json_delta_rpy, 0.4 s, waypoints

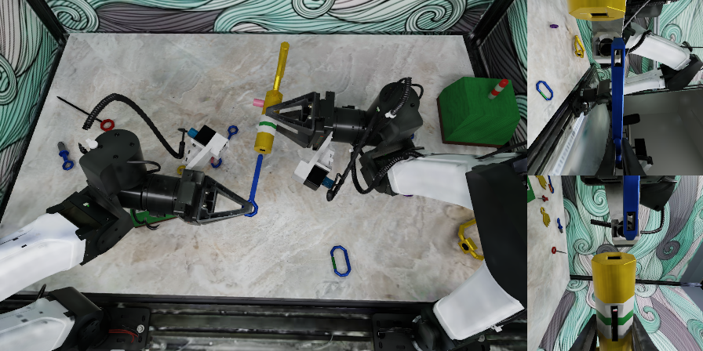R 322 -21 231, 8 99 7, -15 -6 99, 28. L 168 25 220, -12 -99 -10, -18 -8 98, 6. Camera -2 -18 698, 42 3 -91, 2 -100 -2

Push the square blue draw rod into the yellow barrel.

{"right": {"position": {"x": 0.0, "y": 0.0, "z": -0.1}, "grip": 0.00}, "left": {"position": {"x": 9.1, "y": 0.7, "z": -6.1}, "rotation": {"roll": 1.4, "pitch": 1.1, "yaw": -1.0}, "grip": 0.00}}
